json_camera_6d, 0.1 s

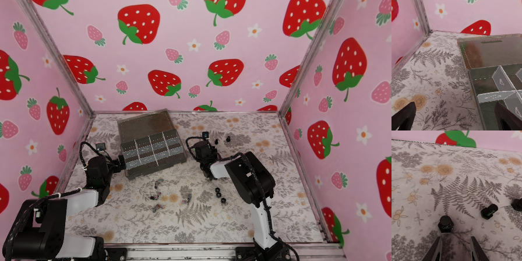R 56 91 1035, 5 -32 95, 100 -5 -7, 36. L -389 119 917, -21 -45 87, 98 -15 15, 95. Camera 892, 0 -63 -78
{"right": {"position": [0.056, 0.091, 1.035], "rotation": [-0.073, -0.946, -0.315, 0.996, -0.052, -0.072], "gripper": 0.036}, "left": {"position": [-0.389, 0.119, 0.917], "rotation": [-0.066, -0.881, -0.468, 0.976, -0.154, 0.153], "gripper": 0.095}}

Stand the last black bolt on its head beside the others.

{"right": {"position": [0.068, 0.087, 0.991], "rotation": [0.081, -0.980, -0.181, 0.972, 0.118, -0.205], "gripper": 0.033}, "left": {"position": [-0.389, 0.118, 0.917], "rotation": [-0.065, -0.881, -0.469, 0.976, -0.153, 0.153], "gripper": 0.095}}
